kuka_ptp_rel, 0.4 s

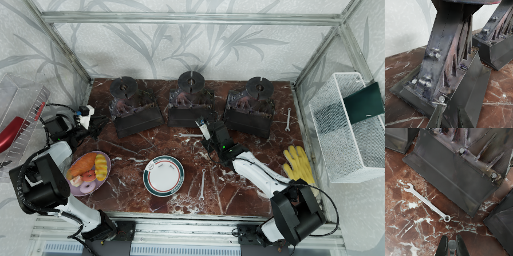R joints 32 96 57 -5 6 -13, 390 -82 115, 66 29 -70, 59 -78 23, 10. L joints 29 109 59 9 60 33, 441 373 128, 73 -60 -32, -61 -79 8, 17. Camera 28 -32 927, 43 2 -90, 3 -100 -1

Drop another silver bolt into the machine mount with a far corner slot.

R: PTP_REL {A1 -7.30, A2 3.31, A3 -2.74, A4 14.61, A5 -3.15, A6 1.36}
R: GRIP(0.0)
L: PTP_REL {A1 -6.34, A2 -5.07, A3 -0.41, A4 -15.46, A5 -8.12, A6 7.84}
L: GRIP(18.2)
